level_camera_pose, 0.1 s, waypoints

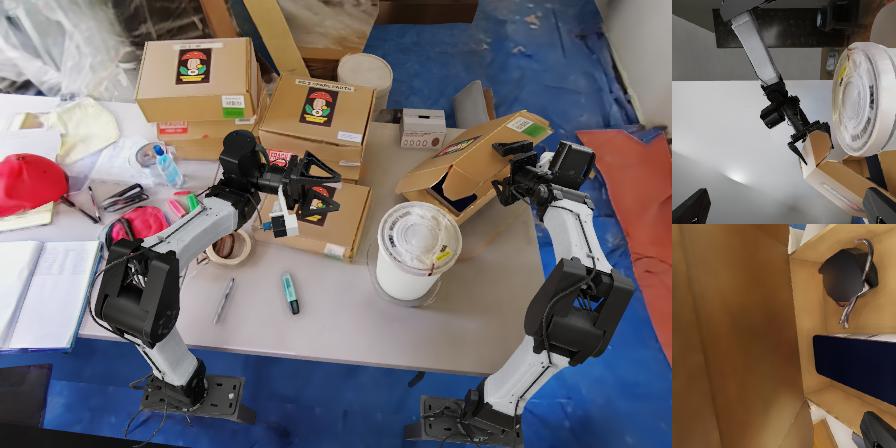R 393 714 584, -31 49 81, 20 87 -45, 94. L 5 609 427, 97 0 -24, 0 100 1, 94. Camera 916, 1 86 51, 100 -2 0
R598679396469549581520587455094 L501652357597500476500600501094

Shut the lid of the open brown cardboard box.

R601684388466553578522585452094 L501652357597500476501600501095
